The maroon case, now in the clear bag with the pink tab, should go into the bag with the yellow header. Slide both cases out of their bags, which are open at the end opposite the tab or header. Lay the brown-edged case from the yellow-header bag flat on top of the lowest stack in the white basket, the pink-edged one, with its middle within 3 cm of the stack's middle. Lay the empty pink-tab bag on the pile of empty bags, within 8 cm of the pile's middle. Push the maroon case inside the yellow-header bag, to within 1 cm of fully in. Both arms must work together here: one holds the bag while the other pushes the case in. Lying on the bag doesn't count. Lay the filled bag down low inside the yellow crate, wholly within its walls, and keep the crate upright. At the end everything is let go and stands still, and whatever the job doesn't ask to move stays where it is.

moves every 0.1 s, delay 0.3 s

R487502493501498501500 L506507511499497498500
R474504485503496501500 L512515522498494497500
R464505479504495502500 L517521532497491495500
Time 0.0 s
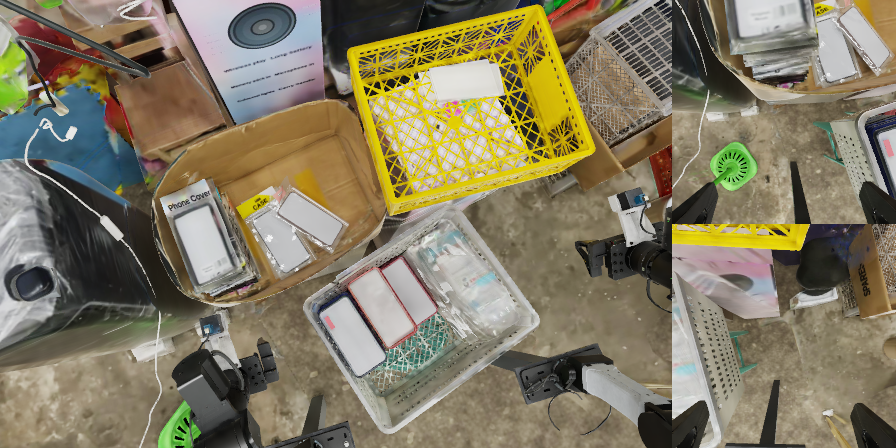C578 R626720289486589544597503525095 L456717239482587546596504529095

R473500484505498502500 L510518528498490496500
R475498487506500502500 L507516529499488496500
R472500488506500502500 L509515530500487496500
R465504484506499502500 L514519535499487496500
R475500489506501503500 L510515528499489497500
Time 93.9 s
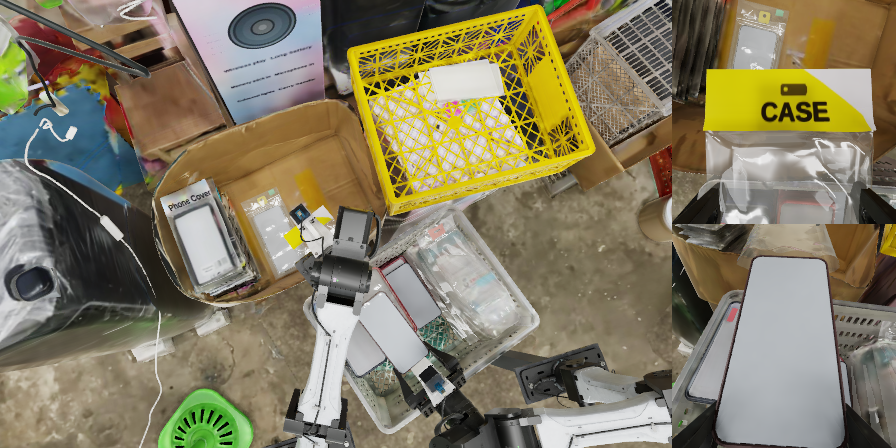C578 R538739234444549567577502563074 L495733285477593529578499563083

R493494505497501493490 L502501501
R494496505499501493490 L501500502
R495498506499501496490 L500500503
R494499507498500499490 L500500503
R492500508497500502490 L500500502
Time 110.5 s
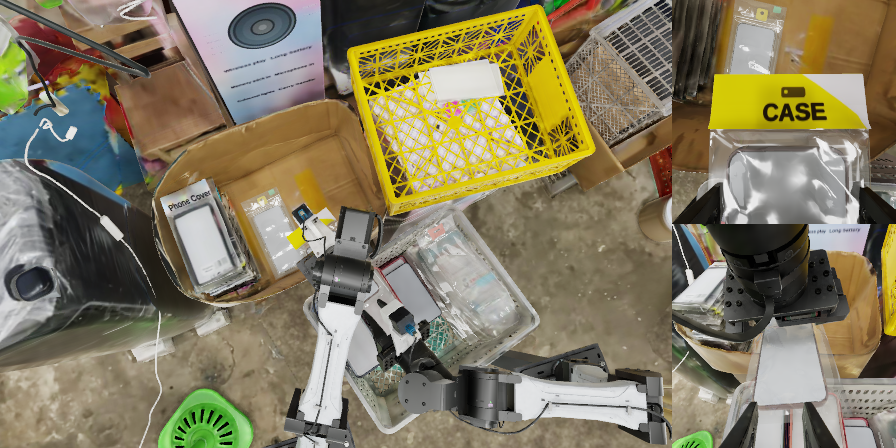C578 R518719257442540571581519556041 L496734285478593528578500562083

R517552487495494475514
R516542491496496478500
R515532495498498482500 L500498499
R514527498499499484500 L500498499
R513521500500500487500
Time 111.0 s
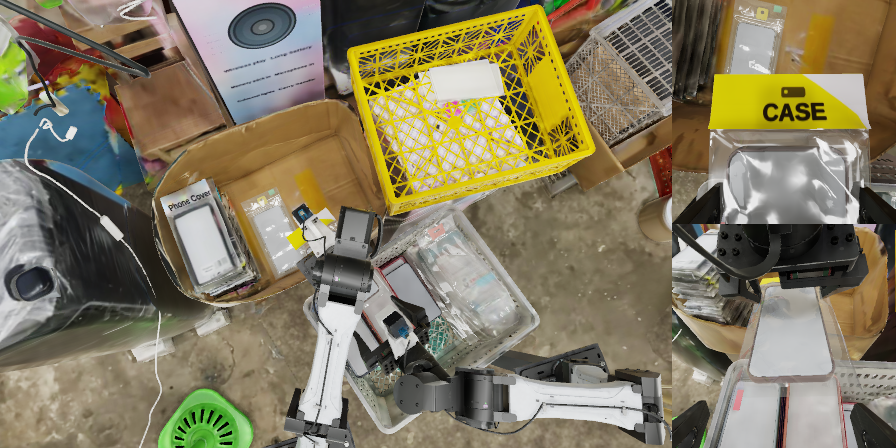C578 R519727254443548567580513559094 L496734285478593528578500562083

R512516500500500490500 L500498499
R510511501500500492500
R507507501500500494500
R505505501500501496500
R503502501
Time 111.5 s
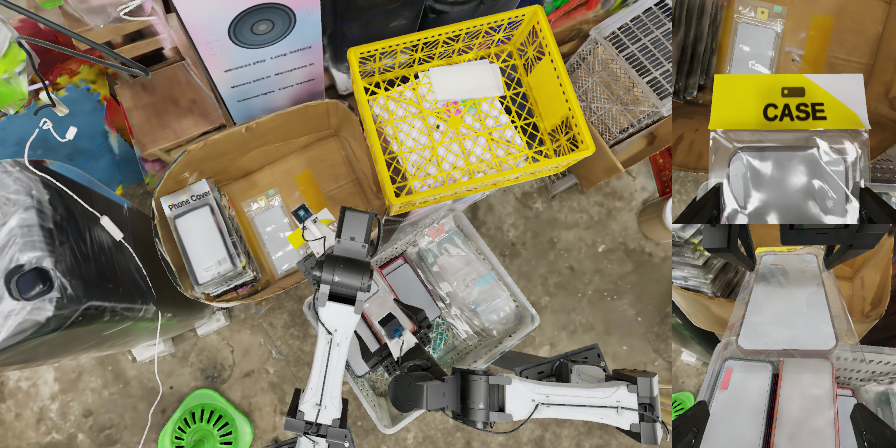C578 R521733253447555565580506560094 L496734285478593528578500562083

hold
R499497501
R499496501
R499496501
R499495501
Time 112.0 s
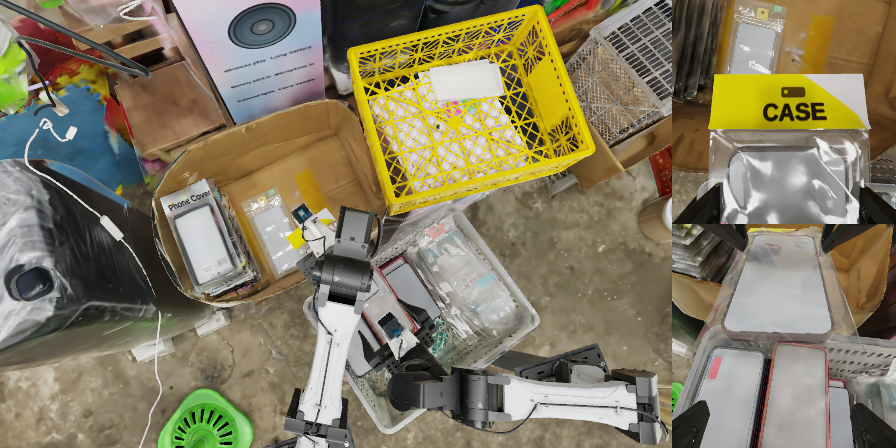C578 R523736253451559564580501560094 L496734285478593528578500562083

R499496501
R499496501
R499496501
R499496501
R499496501
R499497501
hold
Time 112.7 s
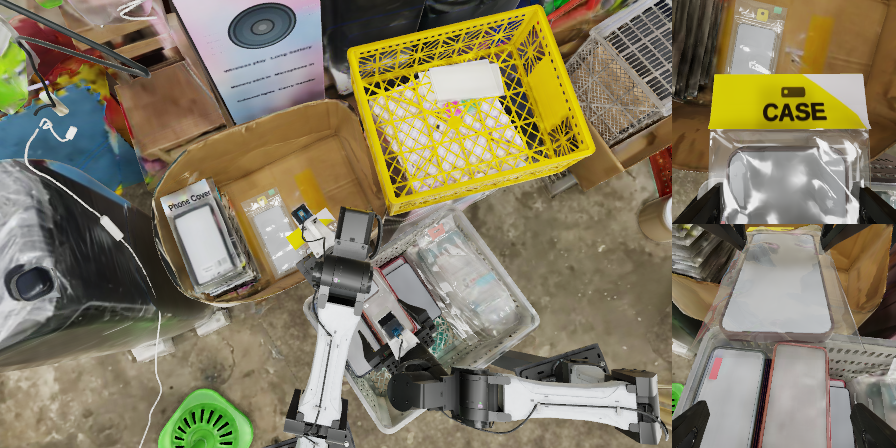C578 R523735253450558564580502560094 L495734285478593529578500562083

hold
hold
hold
R498498501499500499500
R497496502498500498500
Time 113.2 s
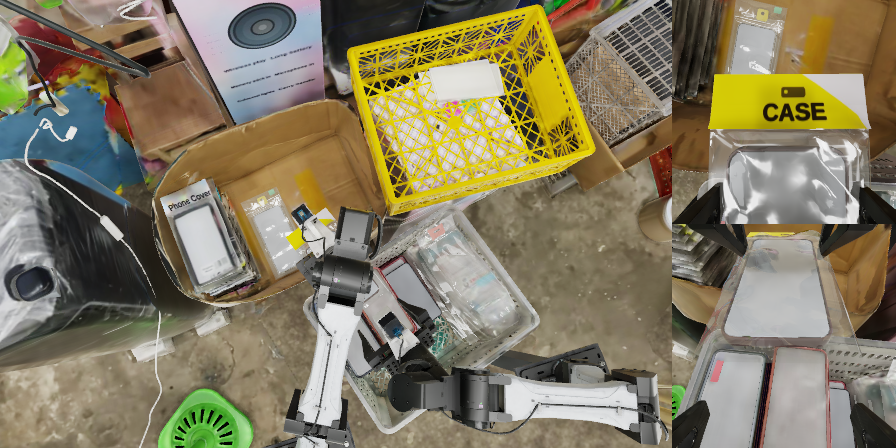C578 R523734253450558565580502560094 L495734285478593529578500562083

R497495502497500497500
R499498501496499495500
R501501502495499494500
R501503502494499493500
R497507507495499494500
R493510512497498495500
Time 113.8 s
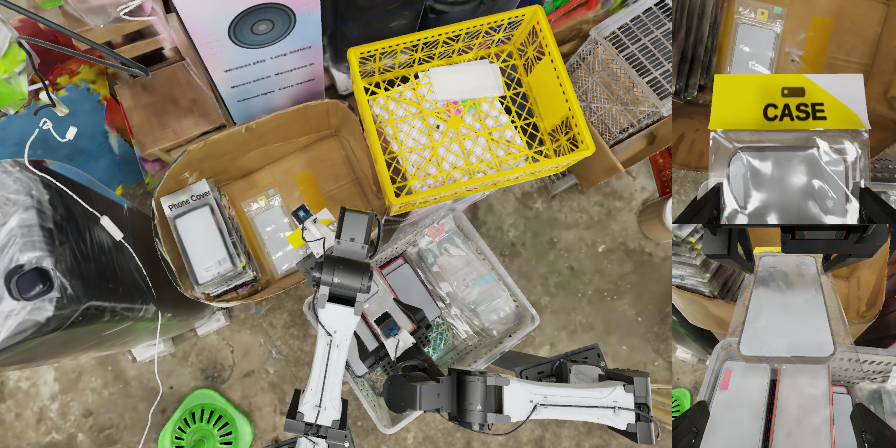C578 R520730253450558565581503559094 L496734285478593529578499562083

R491513516498498496500
R490512515499498497500
R488507511499497499500
R490502506499496501500
R491500505499496501500
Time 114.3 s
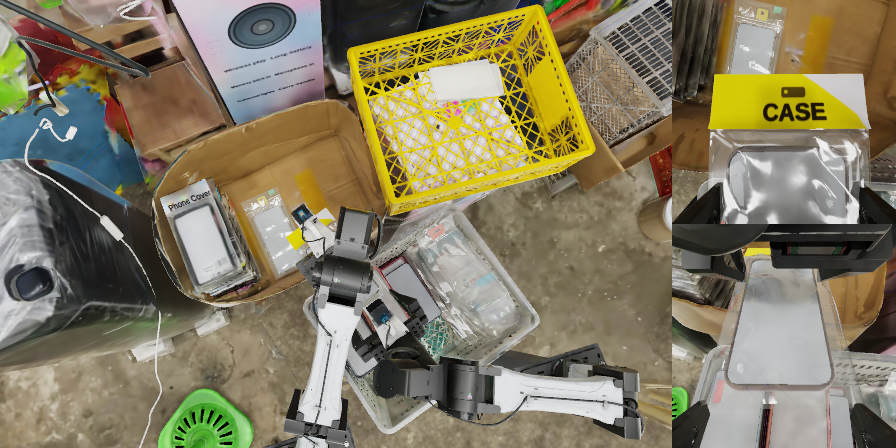C578 R518731258454561564582502557094 L496734285478593529578499562083

R491500505500497501500
R491502506500497501500
R490503506500497501500
R491503507500497500500
R491503506499497500500
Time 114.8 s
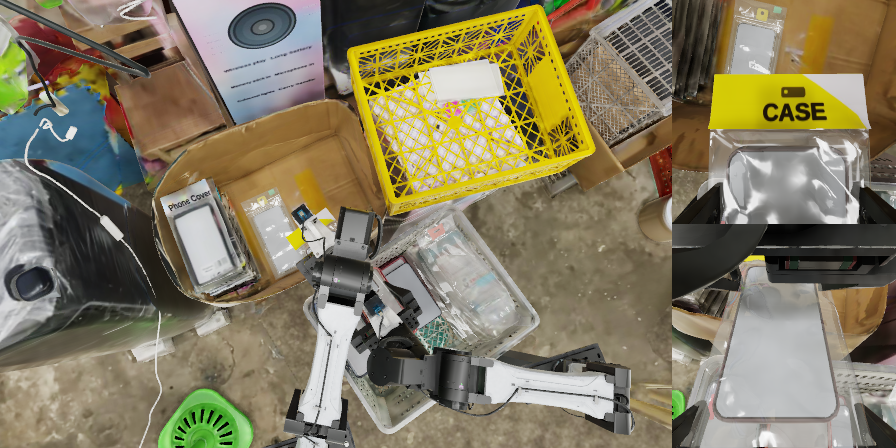C578 R516732261453560565582502558094 L496734285478593529578499562083

R493502504499497500500
R495501501499497500500
R496501500499497500491
R496502499499497500491
R496502499498497500482
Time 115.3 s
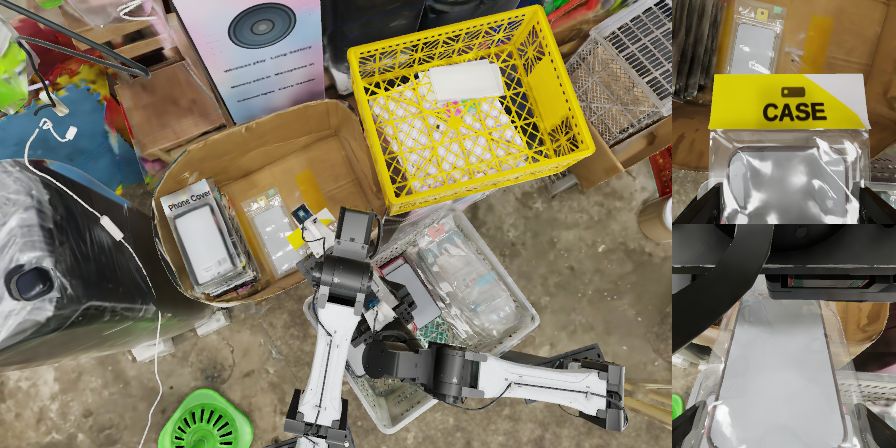C578 R514732264453559565582501558094 L496734285478593529578499562083

R497502499498497500482
R497502499498497500482
R497502499499498500491
R498502500499498500491
R499501499499499501491 L502500500
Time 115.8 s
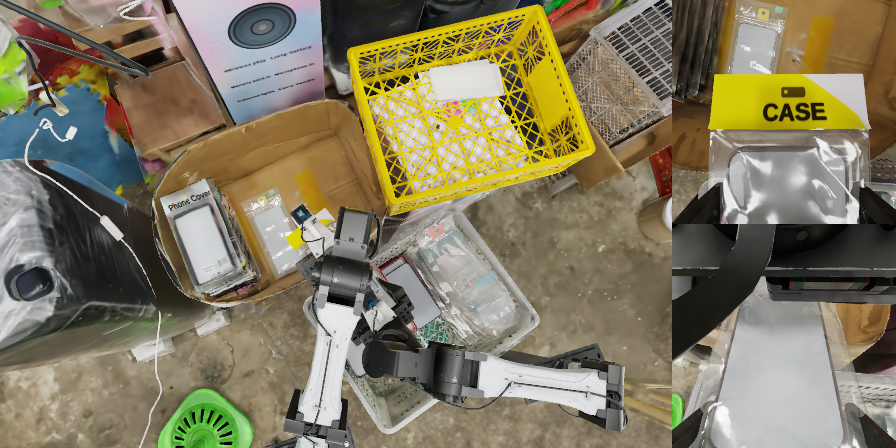C578 R514732264453559565581501558083 L495734285478593528578500563083

R499501499
R499502499
hold
hold
hold
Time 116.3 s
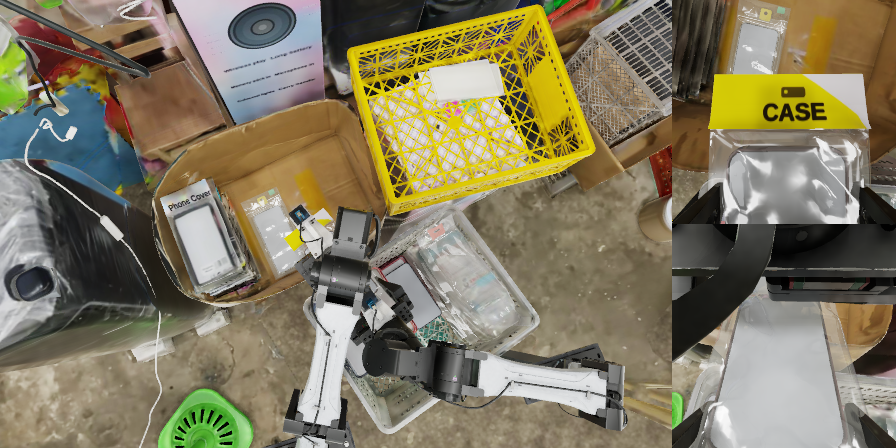C578 R513732264452560564581501559083 L495734285478593528577499563083

hold
L502500501
L503500501
L503500501
L503500501
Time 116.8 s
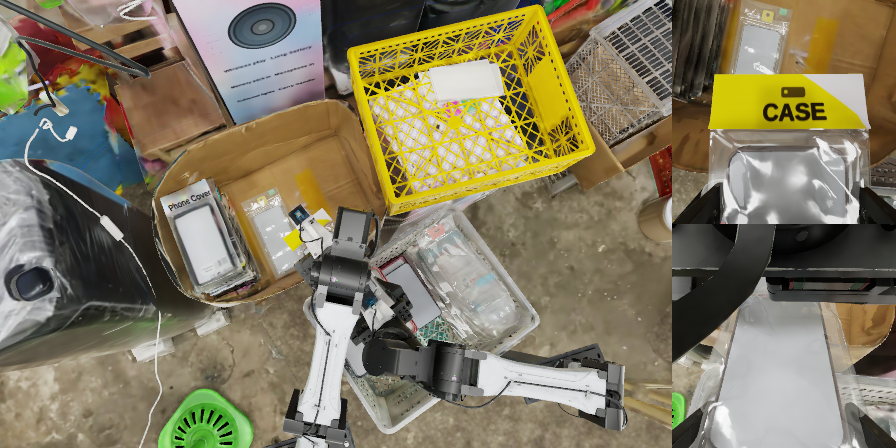C578 R513733264451559564580502559083 L494734285476593528577500564083

L503500501
L503500501
L503500501500501499514
L503500501500501499512
L502500501500500499509
R502497500
